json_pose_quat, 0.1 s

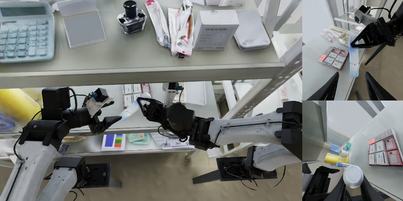R 225 72 169, 68 69 -24, 19 -48 -85, 31. L 187 167 181, 37 -78 -51, -90 -43 0, 63. Camera -66 55 763, 44 -2 -90, -5 -100 0
{"right": {"position": [0.225, 0.072, 0.169], "rotation": [0.496, -0.779, 0.110, -0.367], "gripper": 0.031}, "left": {"position": [0.187, 0.167, 0.181], "rotation": [0.266, 0.734, -0.463, 0.419], "gripper": 0.063}}

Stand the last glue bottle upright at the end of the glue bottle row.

{"right": {"position": [0.226, 0.075, 0.180], "rotation": [0.508, -0.768, 0.113, -0.372], "gripper": 0.000}, "left": {"rotation": [0.267, 0.734, -0.463, 0.419]}}
